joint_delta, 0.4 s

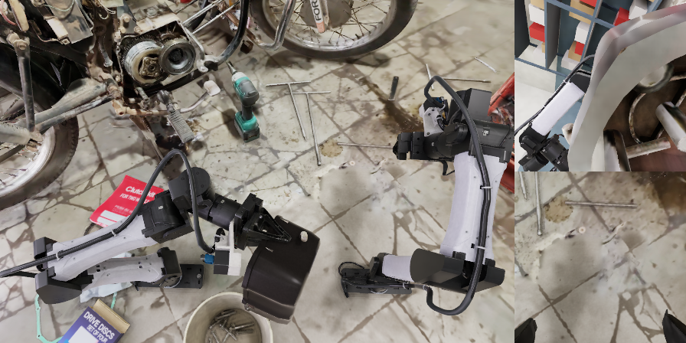R joints -13 76 99 -84 -6 -10, 274 -353 318, 49 0 -87, -1 -100 -1, 92. L joints -66 53 57 -2 49 68, 2 -3 418, -41 -91 2, -34 14 -93, 5. Camera -160 38 960, 49 2 -87, 3 -100 0

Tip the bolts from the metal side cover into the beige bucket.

L509596670281553700495
